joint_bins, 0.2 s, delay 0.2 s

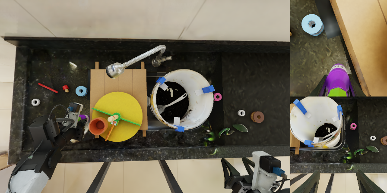R joints -26 68 62 -52 -14 -22, 287 -321 260, 57 0 -82, 0 -100 0, 69. L joints 5 110 60 -15 11 20, 412 230 64, 42 -16 -89, -32 -95 2, 37. Camera 459 -10 692, 8 -7 -99, -1 -100 6

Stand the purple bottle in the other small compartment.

128 128 128 128 128 128 188 131 96 128 97 131 135 0
